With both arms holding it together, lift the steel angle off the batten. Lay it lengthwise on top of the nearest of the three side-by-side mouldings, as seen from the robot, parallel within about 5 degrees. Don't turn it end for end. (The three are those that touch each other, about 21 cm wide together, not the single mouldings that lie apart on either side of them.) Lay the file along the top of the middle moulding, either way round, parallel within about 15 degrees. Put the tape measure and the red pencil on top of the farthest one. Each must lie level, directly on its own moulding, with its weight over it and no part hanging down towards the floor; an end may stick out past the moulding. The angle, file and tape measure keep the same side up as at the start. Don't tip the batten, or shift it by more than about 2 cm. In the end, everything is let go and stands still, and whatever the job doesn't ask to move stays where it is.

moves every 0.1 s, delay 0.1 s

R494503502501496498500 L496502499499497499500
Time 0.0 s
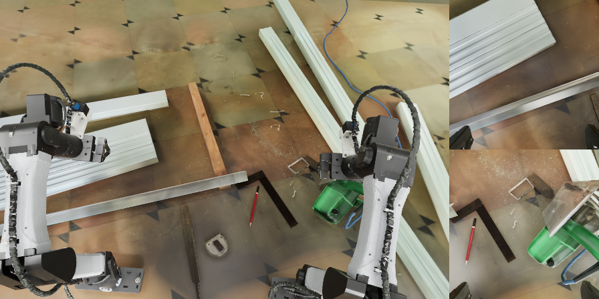C557 R581663348493589545600508501093 L413662359506588547600499490093

R489506503501492496500 L491505498498493498500
R475513507502483492495 L481511494495484496500
R464515509505475487495 L472518491493477494500
R452520512508467483493 L462525487490468491493
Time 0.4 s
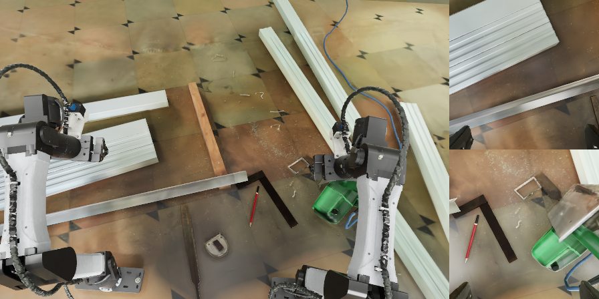C557 R575667350490590543599505512090 L410664358504589546600497498093

R447522514511463480495 L457530484489462490493
R443524517513461478493 L454533482488459489493
R441525519515460478495 L454534481488457489500
R438526519517460479493 L453535481489456489494
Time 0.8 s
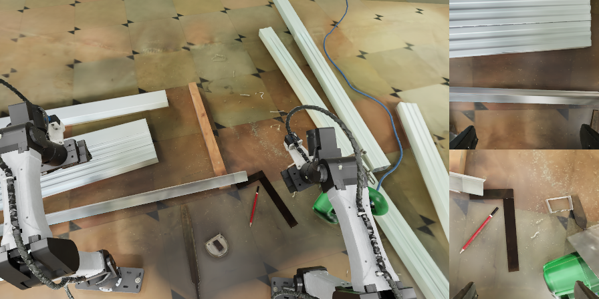C557 R554677351487590542585488552081 L395673355498593536593489535085

R437527519519461480495 L453536480490456489500
R434527518520463481493 L453538478490455490494
R431527518521464482495 L452539478490455490500
R428529515520466484494 L451541477490455490495
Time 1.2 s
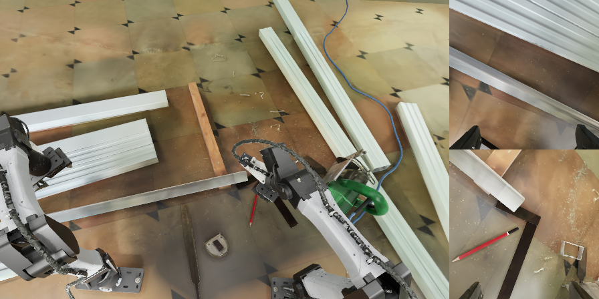C557 R530690352484587546550467580072 L379684349495597524566485573078

R428530512520467485500 L451543476491455490500
R427529508520469487495 L450545473490455491495
R425528505520470488500 L451546471490455491500
R428528503520473490495 L454547471491458492495
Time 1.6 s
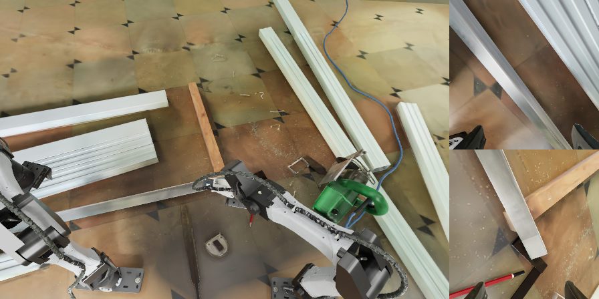C557 R506704350480584550510451586066 L361698342498599513525488596072

R431528502519475492500 L459548471491461492500
R445526507516481494500 L470544476492470494500
R455523512514485496500 L478540480493477495500
R472514516511491499500 L490531487495485497500
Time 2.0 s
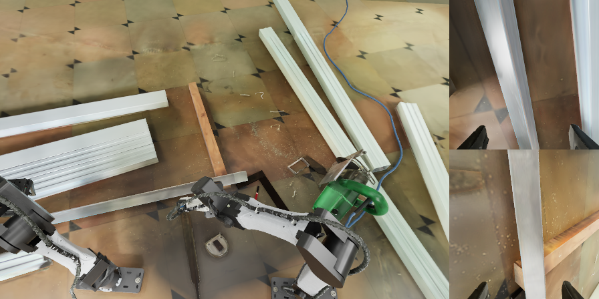C557 R486717348474580554482441579062 L346713335502600506488494599068

R482506517509495501500 L496523490496491498500
R489498512507498502500 L500514492496495498500
R493497509505499501500 L501508493496497498500
R496498505503500500500 L502506492496497498500
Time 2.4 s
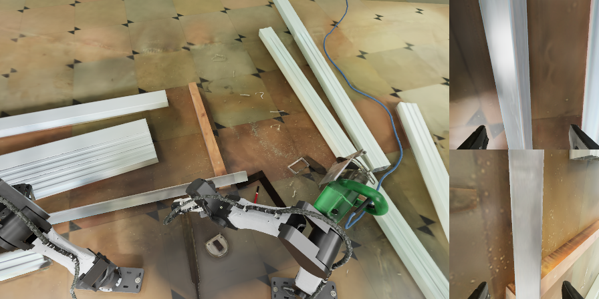C557 R481720351471577557477436574062 L343719334502600506480495598068

R498500504 L504505491496498497500
R498500504 L505505491496498497500
R499500504 L505505490496498497500
R499499504 L506505491496498497500
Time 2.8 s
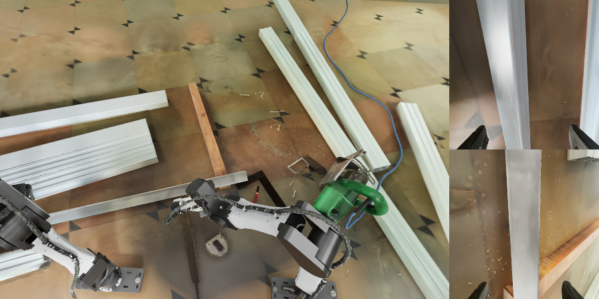C557 R480720351471576558477436573062 L343720334501600506479495598068

R498497503 L505504492496499497500
R498497502 L505502495497500497500
R498497502 L503500497
R499498501 L502499499
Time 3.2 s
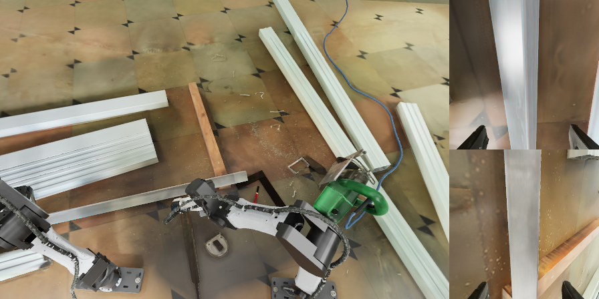C557 R480720352472576559477435572062 L344721332503600502478499597068

L500498500
L499498501
L498498501
L498498501
L498498501
L498498501
L498498502
L498498502
L499498501
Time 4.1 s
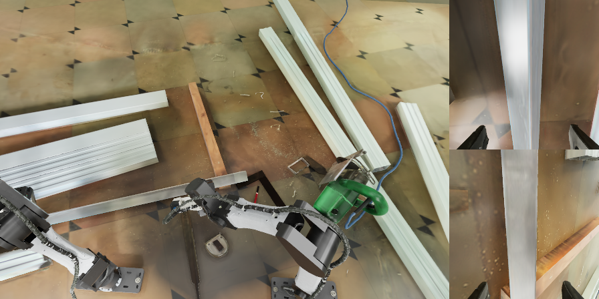C557 R480720352471575559477435572062 L344721332504600501478500597068

hold
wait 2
R503504504499498502500 L501506499
R505508508499496504500 L501512498
R506517515499494505500 L501525497
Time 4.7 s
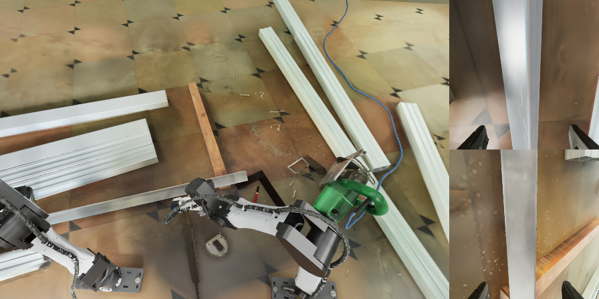C557 R480719353470575559477434572062 L344721332504600502478499597068

R507528518498493505500 L501536496
R502532516497493503500 L500539498
R496530513498494502500 L497537501
R492519508499495502500 L495528503
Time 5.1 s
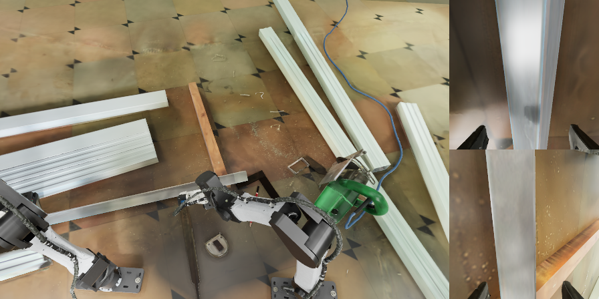C557 R483726360467575558478434572062 L345730330506600501477501597068

R492511505500496502500 L495520503502501503500
R494503504500497502500 L497512502
R495498503501498503500 L499509501
R496498502500498502500 L500507500
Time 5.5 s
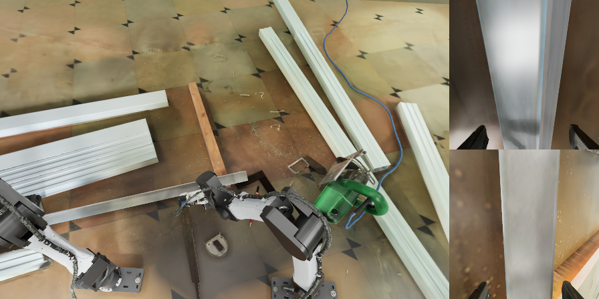C557 R482730362465575556476435572062 L344734331504600502477499597068

R498500500 L501506500
R499501500 L502506499
R499502499 L502506499
R499502499499499501460 L502505499500500499460
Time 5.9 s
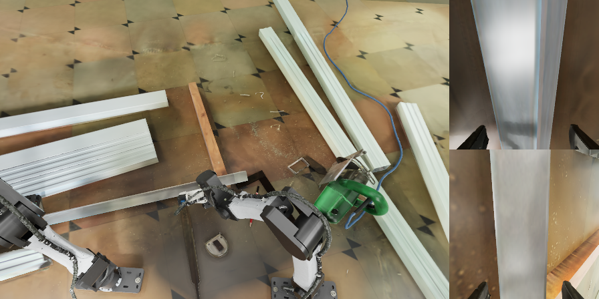C557 R481730362464574557476434571062 L344735331503600502477499597068

R499502499500499501460 L501503500500500500460
R500502499500499500460 L500502500500500500460
R500501500500500500465 L500502500500500500460
R500501499500500500465 L500502500500500500460
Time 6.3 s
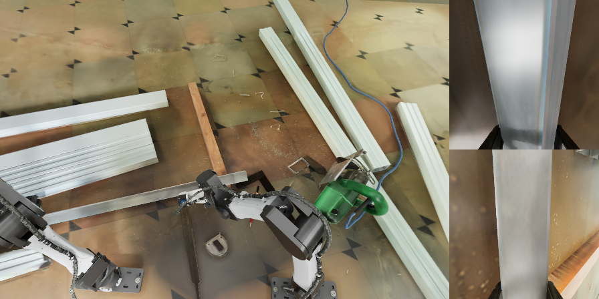C557 R481730362464574556476434572036 L344735331503600502477499597043

R500501499500500500465 L500502500500500500460
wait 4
L501502500
L501502500
hold
L501502500
R500498499 L501498500
R501496499 L501495499
R501489499500500501490 L501485499
R501483498 L501476499
R501473496500500502490 L501462498500500502490
R502463495 L501449497
R501458498500500503490 L501442499
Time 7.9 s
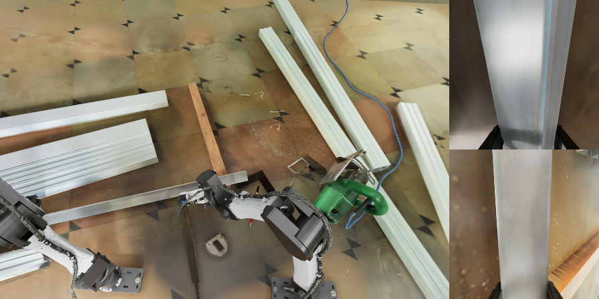C557 R482729362464575555476435572036 L345734330504600501478500597043

R499456501500500503490 L499439501501500504490
R494462511500499503490 L495447507501499505490
R491468519 L494456512500498505490
R487475532500497502490 L491465521500497504490
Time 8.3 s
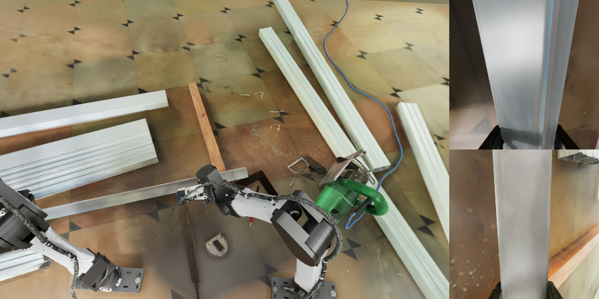C557 R481721363462574555477435572036 L344724331504600501477500597043

R482482544500496501490 L487473528501496504490
R478488552500496501490 L484481534500496503490
R477490554500495500490 L483486535500495502490
R478489555500496500490 L484485537500495502490
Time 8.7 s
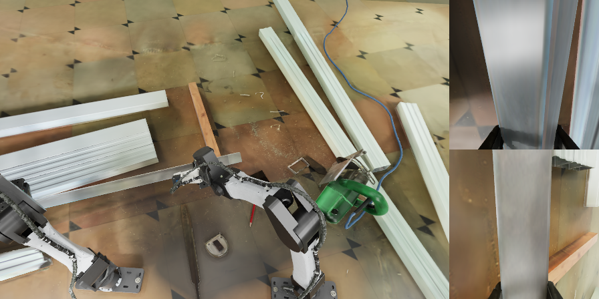C557 R475718377459573554475434571036 L339720339503600502473499596043

R478487556500495501490 L485482536500495502490
R478486556500495501490 L486481536500495502490
R478485555500495500490 L486481535500495502490
R482488548499496500490 L489485530499495502490
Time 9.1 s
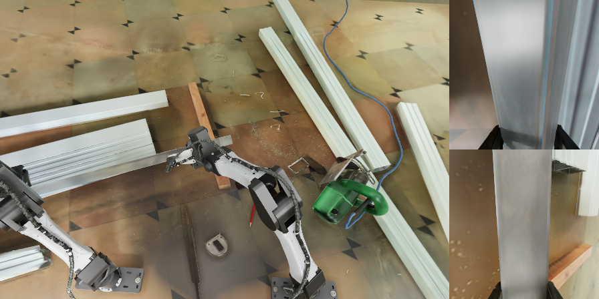C557 R467719396456573552472433569036 L333721352502600502468499595043

R485491540499496500490 L491489525499496502490
R492496526498497500490 L496492516498497501490
R495498518 L498493510498498501490
R499497508 L500492504
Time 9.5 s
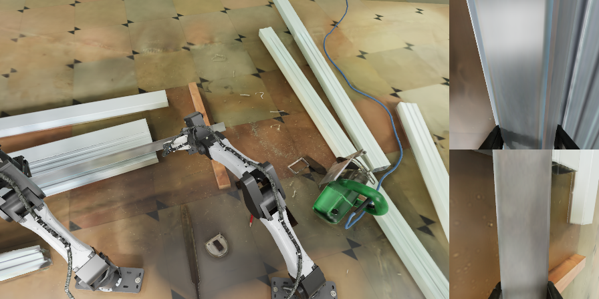C557 R461721409454573551469433568036 L329723361502600503465498594043

R500496503 L502490501
R502492501 L502486500
R502491501 L502485500
R502491501 L502485501
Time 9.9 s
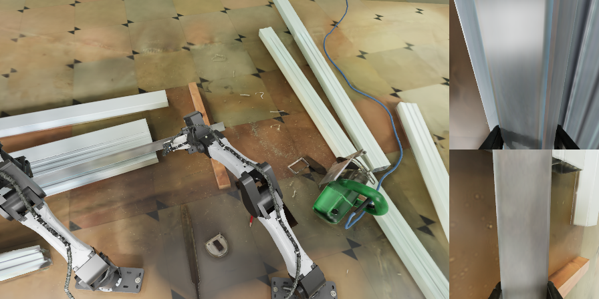C557 R461722410455574550468434568036 L329725361503600502464499593043

R502491501 L502485501
R502491501 L502485501
R502491501 L502485501
R501491501 L501485500
R500490501 L500486500
R499491501 L499488500
R499492500 L499491500
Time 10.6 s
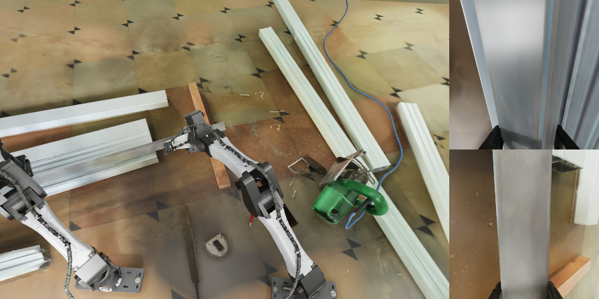C557 R461722411454574549468435569036 L330723361502600500464500593043

R499494501 L499493500
R499495501 L499494500
R499495501 L499494500
R499495501 L499494501
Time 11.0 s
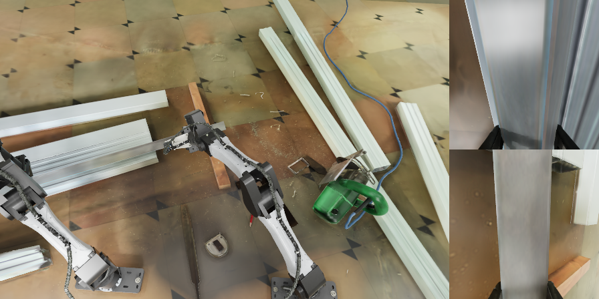C557 R461721411454574549468435569036 L330723361503600500464501593043

R499496501 L498494501
R499496501 L498495501
R499496501 L498497501
R499497500 L498498501
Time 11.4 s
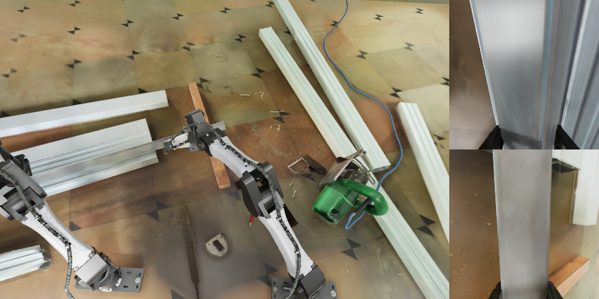C557 R461721411454574549468435569036 L330721361502600500464500593043

R499497500 L499499501
R500498500
hold
L499501501
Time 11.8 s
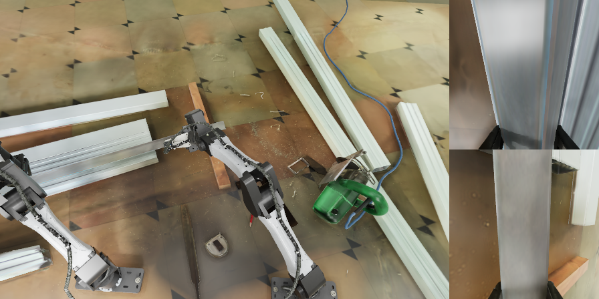C557 R461721411453574549469434569036 L330721361501600501464500593043

L499502501
L499502501
L499502501
R501503500 L499506501
R501508500 L499511501
R501515500 L499518501
R501520500 L499523501
R500519501 L498521501
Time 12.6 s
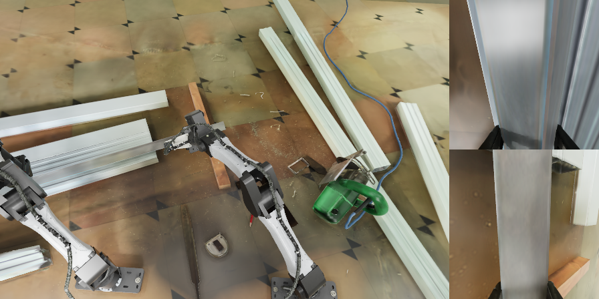C557 R461723411454574549468434569036 L330723361501600501464500593043

R500516502 L498517502
R499511502 L497510502
R498510502 L497507501
R498510501 L498507500
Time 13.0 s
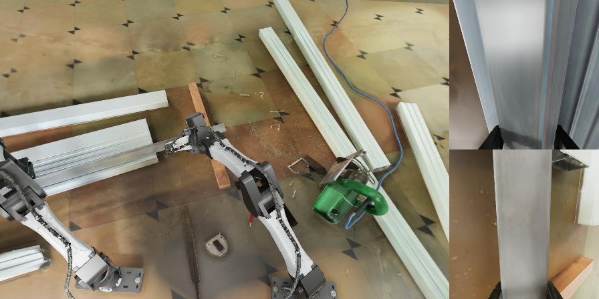C557 R462725411454574550468434568036 L330726361502600501464500593043

R499510501 L498507500
R499510501500500501540 L498507500499500500520
R499510501499500501540 L499506499499500500520
R499508500499500500539 L499506498499500500518
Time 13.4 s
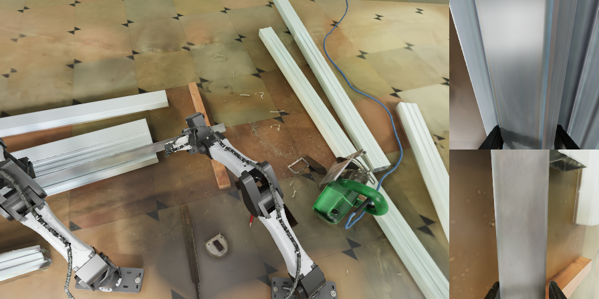C557 R461724412453572551469433567057 L329726361500600502464498593052

R501510496497500498507 L503506497
R503507494496500498500 L506501497498500497500
R504501495496500498500 L507495497498500496500
R506494493496501498500 L513482499498501496500
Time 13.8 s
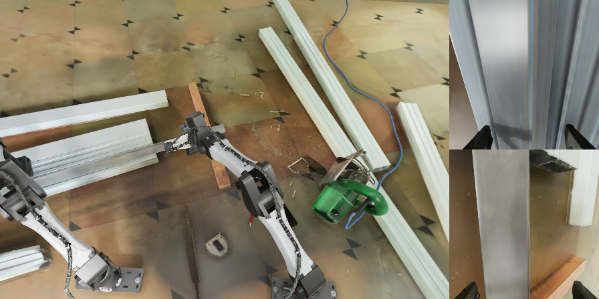C557 R461723412452571552470431566079 L328726362498600503464497593061

R507487491496500498500 L518471502498503497500
R511475486496500498500 L537468509499507497500
R516462482496500498500 L554470513499511497500
R517462479497500498500 L574479516498515497500
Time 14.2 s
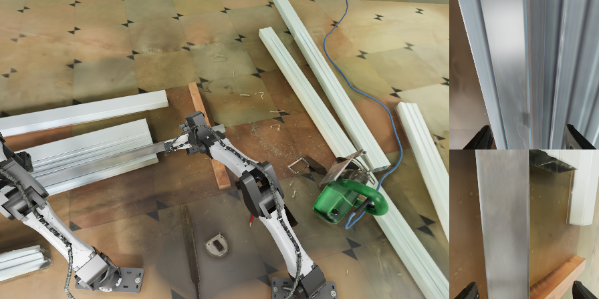C557 R461721411453572551469432566079 L333718364498600503468496595061

R518468480497500498500 L584490516497517496500
R528475472493502498500 L587500512497518496500
R539480465488504498500 L584503510498518497500
R555478454482509500500 L582503505499517498500
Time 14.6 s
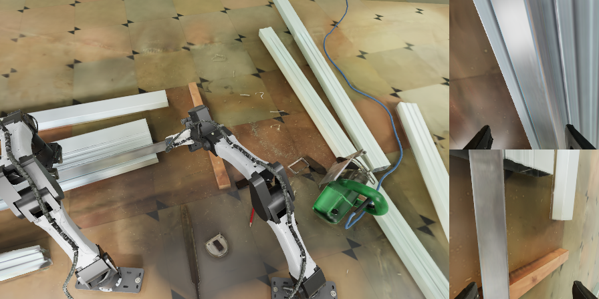C557 R466708405452571552470431566079 L361713369500600501490499599061

R565469449478513503500 L581501503500517499500
R572468442474517504500 L581501497501518499500
R573473437470519505500 L581502492500519499500
R573485430466520505500 L580503485500520499500
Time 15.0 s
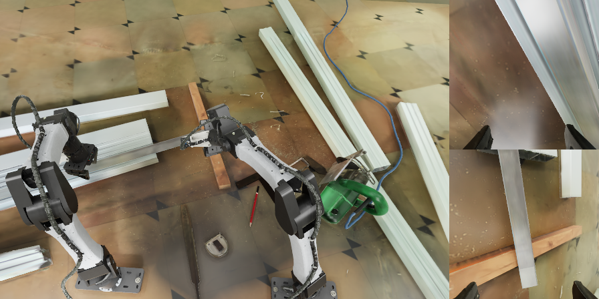C557 R484695392455576547482441579079 L390712368500600501515499599061

R573496424462521504500 L579504482499520499500
R573503419459523503500 L578505476499521499500
R572505415458525503500 L577506472498522499500
R567507414458525503500 L575508466498524499496
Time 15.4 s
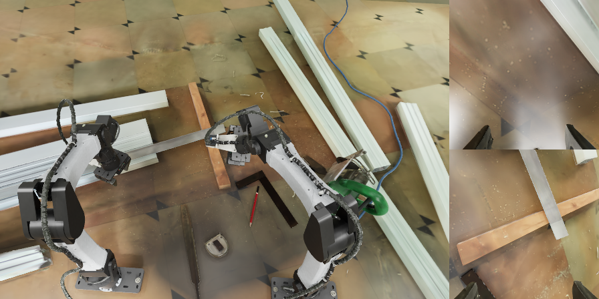C557 R506686375457583536505463593079 L417712362500600502542498591061

R562509415459524502500 L573509463498525499500
R546511429465519501500 L570511459497526499500
R534514440469515500500 L568513457497526500500
R519514456477509500500 L566515453497527500500
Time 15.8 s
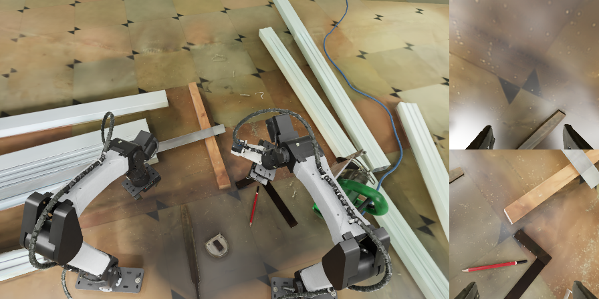C557 R523684358458588522528489595079 L443713349501600502570497571058

R511513468482505499500 L564516450497528500500
R507510475486502499500 L558518448498527500500
R505508480489501499500 L554519448498525500500
R505507481490501499500 L542524455498520501500
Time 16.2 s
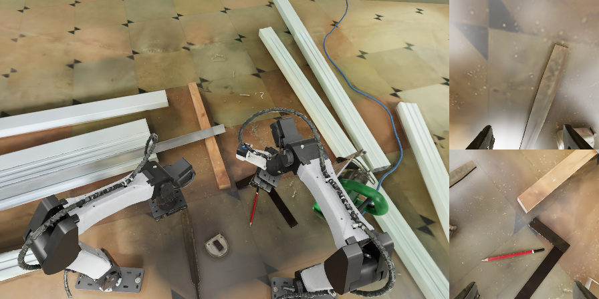C557 R526685353459590516533498594079 L466717331502600501592498540058

R505507483491501499500 L532527464498515501500
R504506484492501499500 L517528479497507502500
R504505487493500499500 L507528489497501503500
R502503491496500499500 L502520495497498503500
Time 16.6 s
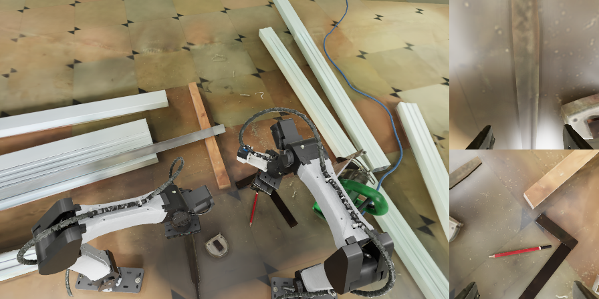C557 R526687351459591511534504594079 L476722320504600502598496521058

R501501495 L501515497497498503500
R500500499 L499511497497498503500
L498511496497498503500
L497511495496498504500
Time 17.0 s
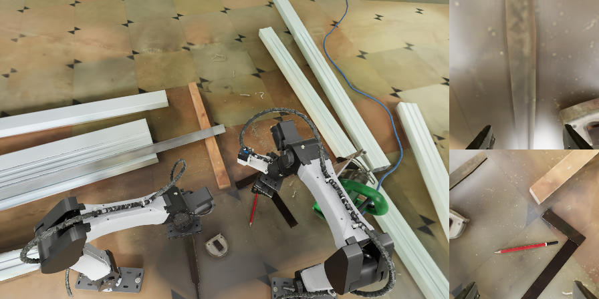C557 R527687349460591508534507594079 L477724320505600502598495522058

L496511495496498504500
L497509495496499504500
L497505496497499502500
L499502497
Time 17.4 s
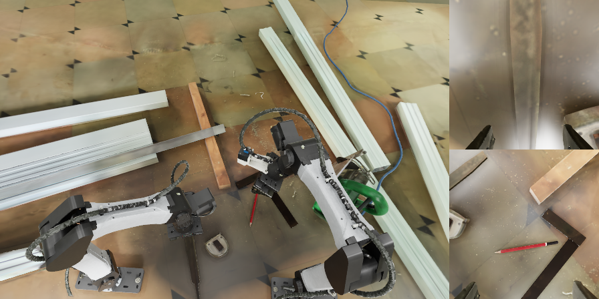C557 R527687349460591508534507594079 L476726320502600501597498523058

L499500497
L499500497
L499500498
L499500498
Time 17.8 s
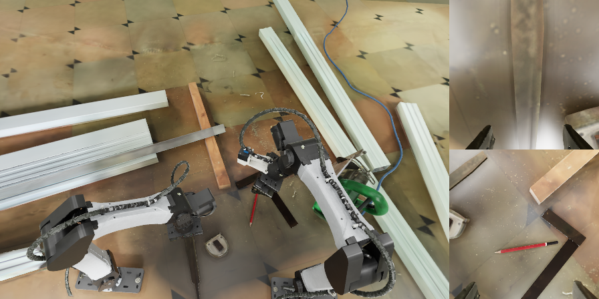C557 R527687349460591508534507594079 L476727319502600500597498523058

hold
hold
hold
hold
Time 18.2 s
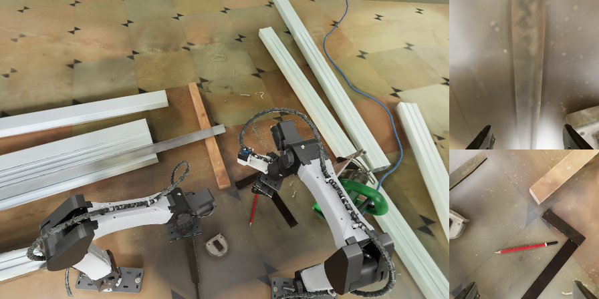C557 R527687349459591509534506594079 L476727319502600499597499523058

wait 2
L501507503
L502514505500501500500
L503524506
L505530507
L507525508502502498500
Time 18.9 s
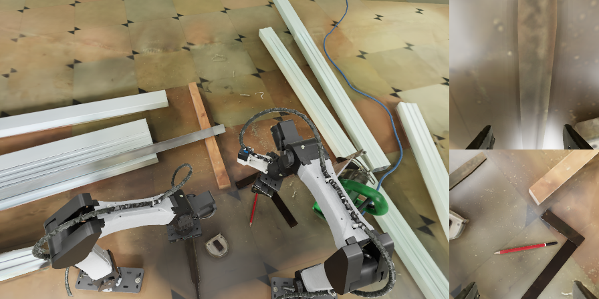C557 R527687349459591509534506594079 L475732318499600497597502523058

L508518509503502496500
L510511509503502495500
L508509508503501496500
L507506508502501497500
